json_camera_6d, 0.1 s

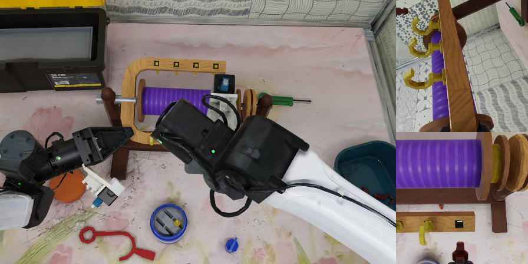R 32 19 642, -1 -15 99, 100 5 2, 5. L -139 3 728, 91 -36 19, -18 7 98, 18. Camera 843, 4 -43 -90
{"right": {"position": [0.032, 0.019, 0.642], "rotation": [0.052, -0.988, -0.148, 0.999, 0.050, 0.019], "gripper": 0.005}, "left": {"position": [-0.139, 0.003, 0.728], "rotation": [0.370, 0.929, 0.004, -0.179, 0.067, 0.982], "gripper": 0.018}}

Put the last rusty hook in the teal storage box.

{"right": {"position": [0.055, 0.030, 0.643], "rotation": [0.047, -0.991, -0.126, 0.999, 0.047, 0.001], "gripper": 0.000}, "left": {"position": [-0.139, 0.003, 0.727], "rotation": [0.370, 0.929, -0.002, -0.180, 0.074, 0.981], "gripper": 0.056}}
